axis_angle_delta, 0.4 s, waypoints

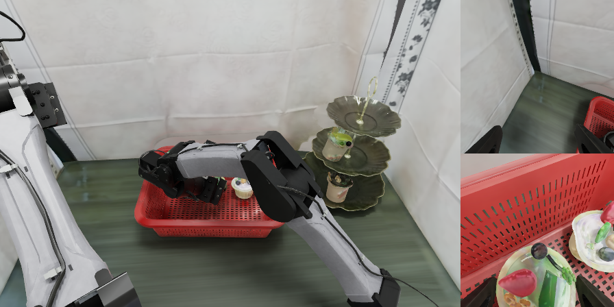R 365 83 57, 67 -38 -64, -50 -86 -1, 84. L 209 381 387, 74 40 -54, 48 -88 0, 75. Camera -236 34 679, 76 -1 -65, -1 -100 0

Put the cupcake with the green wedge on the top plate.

right position: 0.2 -0.2 -1.3; rotation: -0.51 0.47 0.72 1.1; gripper: 8.3
left position: 0.0 0.0 0.0; gripper: 7.6
